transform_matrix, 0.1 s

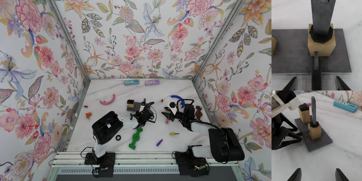R 306 -161 110, 54 77 -34, 82 -57 0, 47. L 328 5 42, 76 -12 -64, -15 -99 1, 52. Camera -128 70 892, 63 -1 -77, -1 -100 0
right matrix: 0.193 0.821 0.537 0.306 0.280 -0.571 0.772 -0.161 0.940 0.001 -0.340 0.110; gripper: 0.047
left matrix: 0.636 -0.148 0.757 0.328 -0.091 -0.989 -0.117 0.005 0.766 0.006 -0.642 0.042; gripper: 0.052

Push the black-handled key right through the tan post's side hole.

right gripper: 0.048
left matrix: 0.636 -0.147 0.758 0.313 -0.090 -0.989 -0.116 0.009 0.767 0.006 -0.642 0.039
